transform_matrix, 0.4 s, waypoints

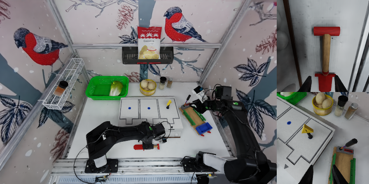R 303 -273 265, 57 41 -71, 58 -82 -1, 33. L 121 12 53, 1 -8 -100, -100 -2 -1, 37. Camera -113 78 878, 65 -1 -76, -1 -100 0
right matrix: 0.582 0.576 0.574 0.303 0.402 -0.818 0.413 -0.273 0.707 -0.010 -0.707 0.265; gripper: 0.033
left matrix: 0.015 -1.000 0.012 0.121 -0.997 -0.016 -0.081 0.012 0.081 -0.011 -0.997 0.053; gripper: 0.037

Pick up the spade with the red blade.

right matrix: 0.581 0.575 0.575 0.303 0.402 -0.818 0.412 -0.273 0.708 -0.008 -0.707 0.265
left matrix: 0.007 -1.000 -0.001 0.116 -0.998 -0.007 -0.068 0.017 0.068 0.001 -0.998 0.050; gripper: 0.038
